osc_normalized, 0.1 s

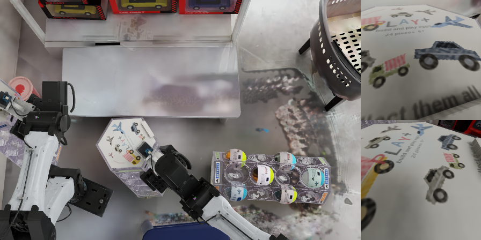R 158 129 408, 22 69 -68, 94 -33 -3, 72. L 122 497 452, -11 78 -61, 99 2 -15, 72. Camera 49 -3 1544, 21 9 -97, 38 -92 0

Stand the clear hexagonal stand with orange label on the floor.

[-0.018, -0.001, -0.080, 0.006, -0.002, 0.007, 0.33, -0.003, 0.027, -0.095, 0.003, 0.013, 0.046, 0.33]
